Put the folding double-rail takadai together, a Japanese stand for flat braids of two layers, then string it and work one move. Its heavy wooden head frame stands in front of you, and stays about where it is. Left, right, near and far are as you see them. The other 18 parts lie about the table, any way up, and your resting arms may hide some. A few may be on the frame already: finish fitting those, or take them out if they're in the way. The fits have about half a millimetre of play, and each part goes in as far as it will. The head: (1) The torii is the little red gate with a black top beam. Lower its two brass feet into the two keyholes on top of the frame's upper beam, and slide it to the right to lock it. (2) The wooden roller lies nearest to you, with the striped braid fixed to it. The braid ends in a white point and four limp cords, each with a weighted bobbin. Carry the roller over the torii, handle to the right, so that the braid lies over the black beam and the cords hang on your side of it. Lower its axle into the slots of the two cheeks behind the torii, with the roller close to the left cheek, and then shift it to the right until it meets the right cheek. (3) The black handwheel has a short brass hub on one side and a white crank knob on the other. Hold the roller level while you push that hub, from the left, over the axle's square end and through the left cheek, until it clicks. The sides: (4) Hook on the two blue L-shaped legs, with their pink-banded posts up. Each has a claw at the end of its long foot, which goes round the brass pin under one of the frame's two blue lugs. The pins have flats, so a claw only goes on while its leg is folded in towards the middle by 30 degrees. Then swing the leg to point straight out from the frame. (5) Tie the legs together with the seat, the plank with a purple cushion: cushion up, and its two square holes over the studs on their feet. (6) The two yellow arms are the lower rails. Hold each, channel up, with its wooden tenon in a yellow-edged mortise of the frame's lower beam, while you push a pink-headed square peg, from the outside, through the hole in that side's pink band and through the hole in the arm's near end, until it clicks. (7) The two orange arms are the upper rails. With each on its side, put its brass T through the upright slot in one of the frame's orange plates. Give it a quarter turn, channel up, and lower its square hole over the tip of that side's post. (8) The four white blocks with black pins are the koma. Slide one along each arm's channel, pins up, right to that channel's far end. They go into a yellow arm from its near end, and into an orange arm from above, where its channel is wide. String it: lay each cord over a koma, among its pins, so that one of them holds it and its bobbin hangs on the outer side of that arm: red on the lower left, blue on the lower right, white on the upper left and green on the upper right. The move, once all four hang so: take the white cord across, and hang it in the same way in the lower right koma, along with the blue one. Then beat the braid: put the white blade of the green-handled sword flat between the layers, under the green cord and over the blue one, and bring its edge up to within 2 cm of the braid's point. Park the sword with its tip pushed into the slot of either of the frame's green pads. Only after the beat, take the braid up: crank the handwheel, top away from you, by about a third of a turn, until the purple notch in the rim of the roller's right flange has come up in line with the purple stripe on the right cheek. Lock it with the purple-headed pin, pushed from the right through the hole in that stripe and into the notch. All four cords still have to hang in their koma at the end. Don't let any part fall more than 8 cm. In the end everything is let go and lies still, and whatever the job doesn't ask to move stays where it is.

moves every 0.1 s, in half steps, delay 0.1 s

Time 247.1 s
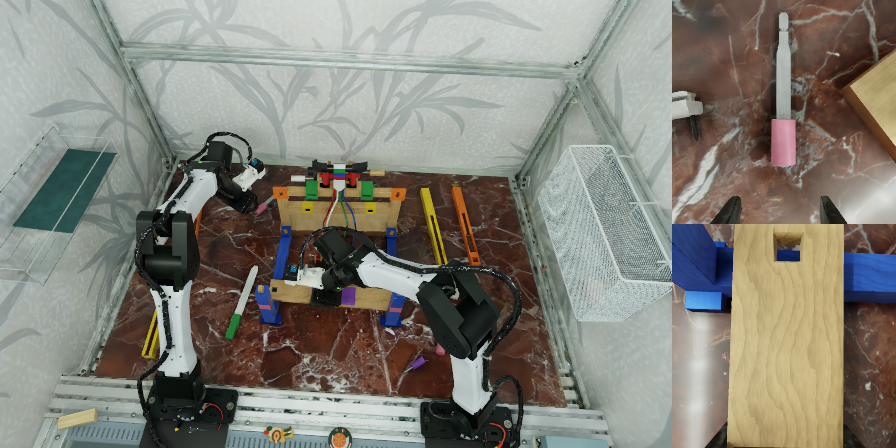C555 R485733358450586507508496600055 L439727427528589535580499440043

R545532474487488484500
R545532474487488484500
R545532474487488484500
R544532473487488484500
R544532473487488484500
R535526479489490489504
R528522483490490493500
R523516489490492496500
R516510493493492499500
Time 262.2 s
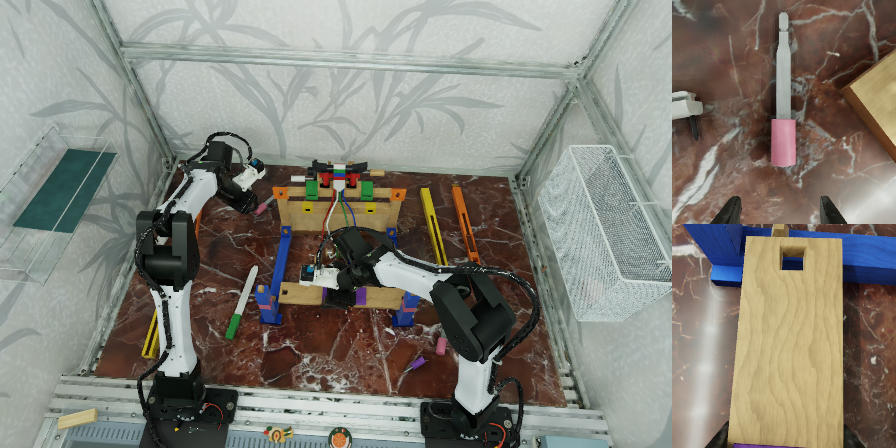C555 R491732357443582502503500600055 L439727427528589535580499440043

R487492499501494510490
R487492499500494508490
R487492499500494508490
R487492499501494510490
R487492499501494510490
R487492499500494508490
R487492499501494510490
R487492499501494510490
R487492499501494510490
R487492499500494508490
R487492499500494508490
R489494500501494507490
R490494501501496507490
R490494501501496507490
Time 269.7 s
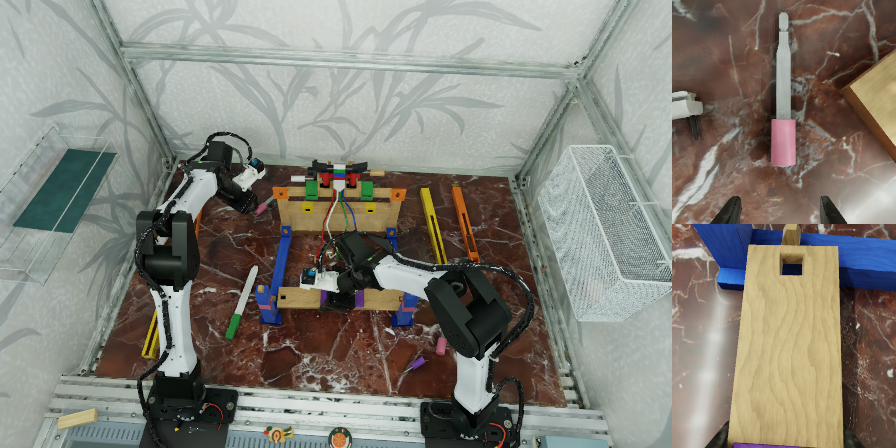C555 R490735356438579499499501600054 L439727427528589535580499440043

R482480507
R486482506
R490484507
R492484509
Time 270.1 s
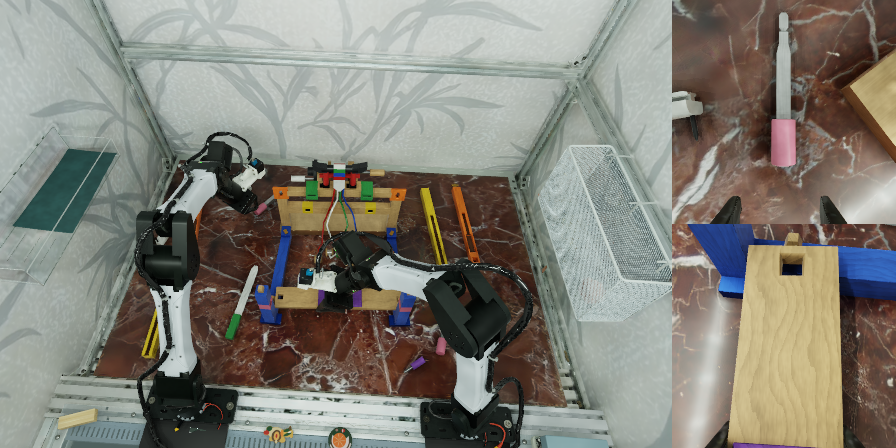C555 R488734356437578499499501600054 L439727427528589535580499440043

R493484507
R493484507
R493484507
R493484507
R493484507
R494486506
R496490504
R500494503
R500494503
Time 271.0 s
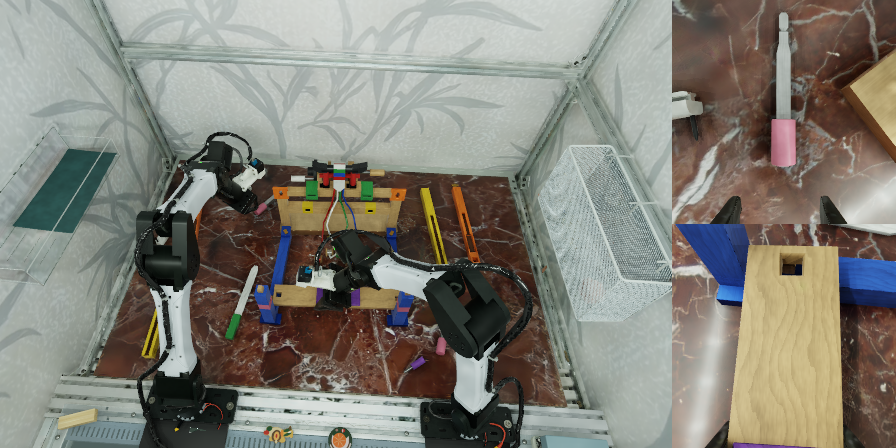C555 R487733356437577499500501600054 L439727427528589535580499440043

R501494501
R501490501503502497490
R501486501
R497484500
R494484500503502494490
R494486500503502494490
R496492499503502492490
R499500499501502490490
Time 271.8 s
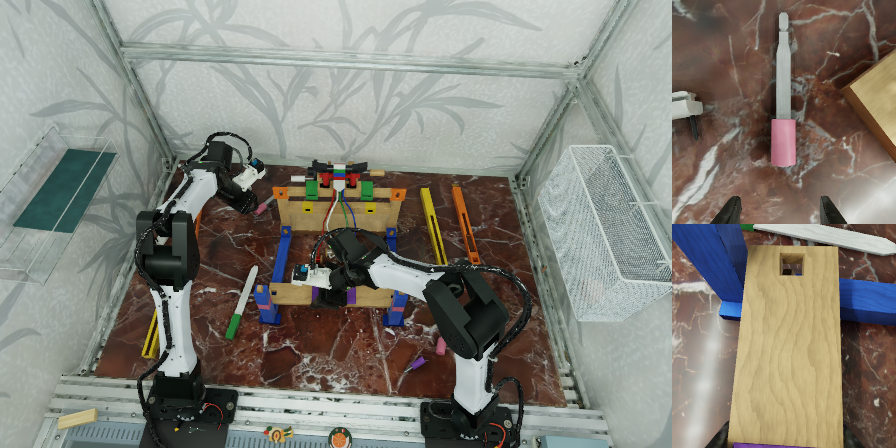C555 R484730357435576500499499600054 L439727427528589535580499440043

R501506496497502489490
R504516487493504487490
R507526482489504483490
R515530479486506483490
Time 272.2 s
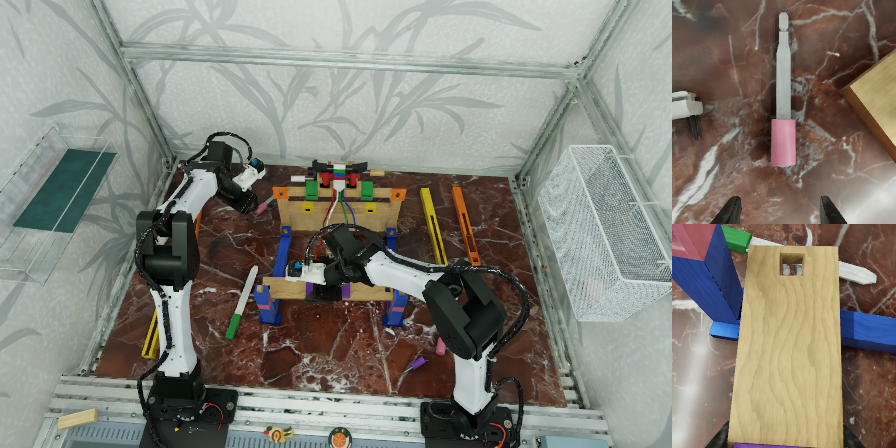C555 R480727359434575503497493600054 L439727427528589535580499440043

R520528480486506483490
R525528480486508483490
R527528479486508483490
R527528479484508485490
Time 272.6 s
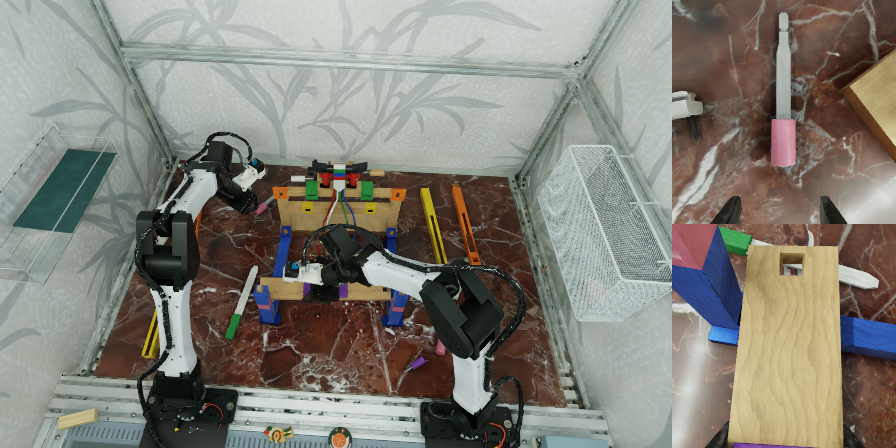C555 R479727359434575503496493600054 L439727427528589535580499440043

R527528479484506485490
R527528479484506485490
R525528477484506485490
R525528477484508485490
R527528479484508485490
R527526479484508485490
R525528477484508485490
R527528479484508485490
R527528479484508485490
R527528479484508485490
R527526479484508485490
R527528479484508485490
R524526479484506485490
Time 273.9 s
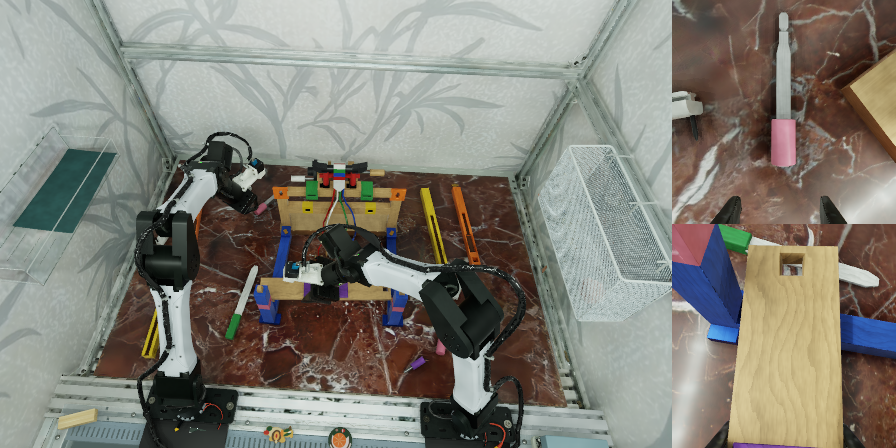C555 R480728359435576503496493600054 L439727427528589535580499440043

R524524479486506486490
R524524479486506486490
R523524480487506487490
R523522480487506487490
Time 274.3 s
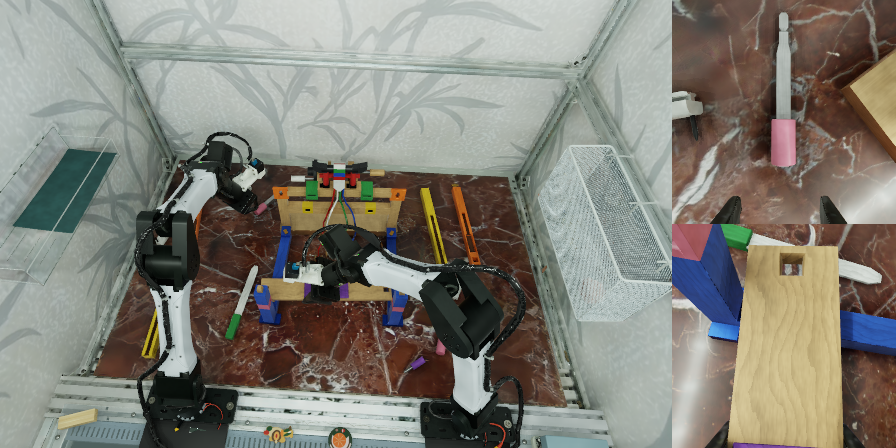C555 R480728359435576503496493600054 L439727427528589535580499440043

R523524480487506487490
R523522480487506487490
R523522480487506487490
R523522480487506487490
R523524480487506487490
R523522480487506487490
R520520480486506489490
R518520482487506490490
R518518482487506490490
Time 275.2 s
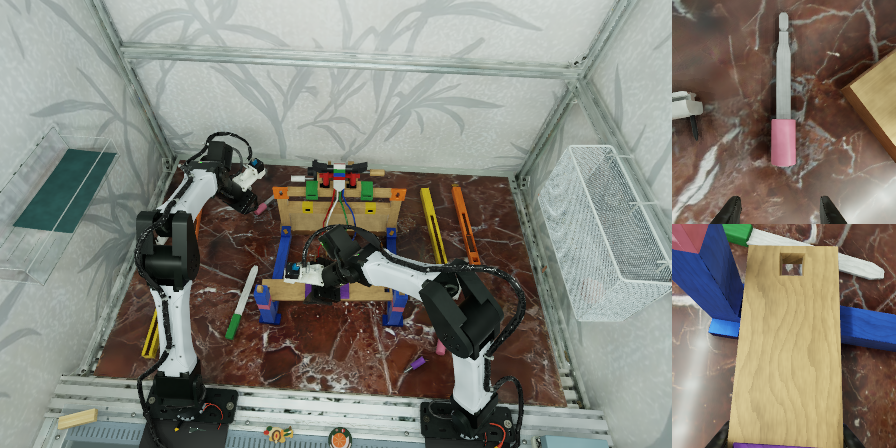C555 R480729358436577503497494600054 L439727427528589535580499440043

R517518483487506490490
R517518483489504492490
R517516483487504490490
R515512484487504490490
R515512484487504490490
R514510486489504492490
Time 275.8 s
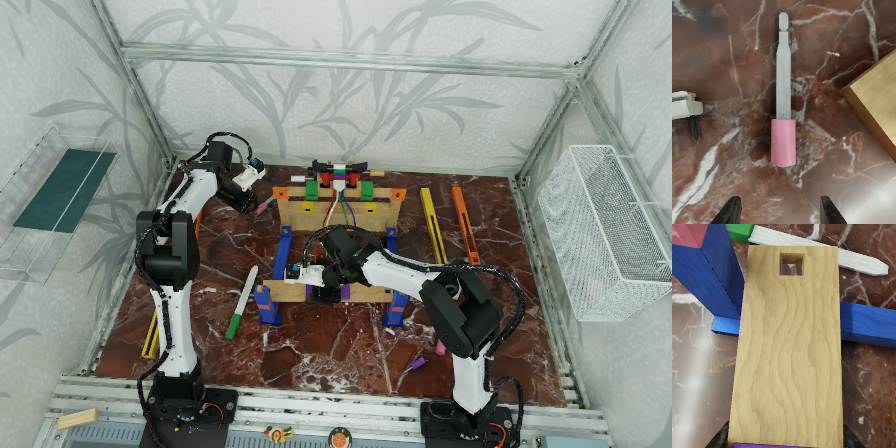C555 R481729358437577502497495600054 L439727427528589535580499440043

R513510487489504492490
R513512487489504492490
R513510487490504493490
R513512487490504493490
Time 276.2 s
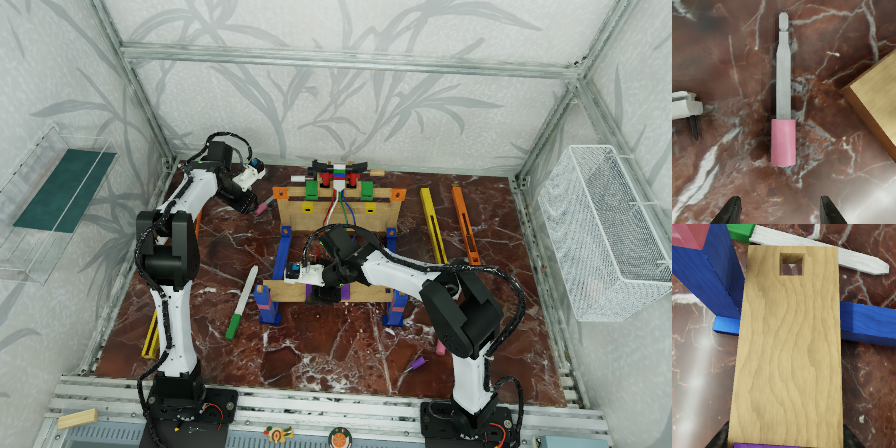C555 R481728358437578501497496600054 L439727427528589535580499440043

R513512487490504493490
R513512487490504493490
R513512487490504493490
R513512487490504493490
R513512487490504493490
R510510490493502496490
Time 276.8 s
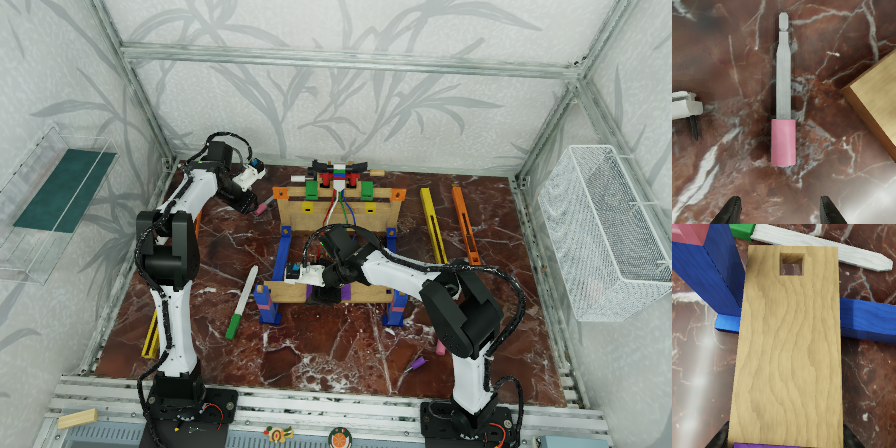C555 R482729357438579500498498600054 L439727427528589535580499440043

R507508493496502496490
R504506496
R504506496
R504506496
